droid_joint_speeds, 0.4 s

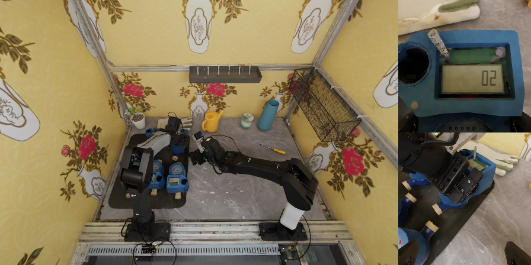R joints 52 102 71 -3 10 11, 341 83 174, 64 54 -55, 61 -79 -6, 87. L joints -14 110 79 -27 -3 -3, 467 197 96, 52 -8 -85, -17 -99 -1, 88. Camera -138 65 883, 65 1 -76, 0 -100 -1

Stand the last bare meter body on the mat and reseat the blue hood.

[0.00, 0.00, 0.00, 0.00, 0.00, 0.00, 0.00, 0.00, -0.03, 0.10, -0.13, 0.00, 0.00, 0.00]
